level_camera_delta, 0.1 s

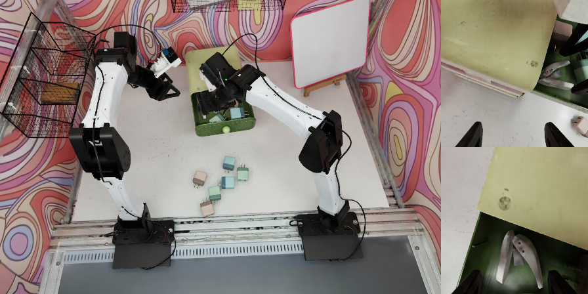R -54 725 545, -41 85 33, 86 23 46, 60. L -169 683 589, 63 73 27, 47 -8 -88, 58. Camera 933, -2 88 47, 100 2 0

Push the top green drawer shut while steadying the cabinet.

R504485494500501499499 L517483540504493495493
